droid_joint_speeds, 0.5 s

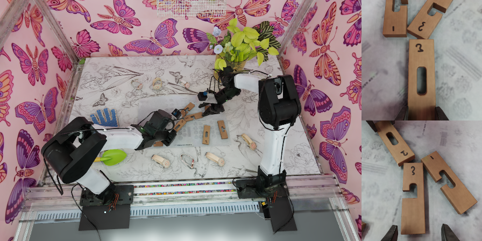R joints 13 122 82 -47 -44 -89, 357 -100 34, -14 69 -71, 98 22 2, 45. L joints -45 92 35 6 -1 0, 259 46 20, 45 -44 -78, -71 -71 -1, 27. Camera -130 30 825, 48 -3 -88, -4 -100 1

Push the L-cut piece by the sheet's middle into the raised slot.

[0.00, 0.00, 0.00, -0.01, 0.01, 0.00, 0.52, 0.00, 0.00, 0.00, 0.00, 0.00, 0.00, 0.84]
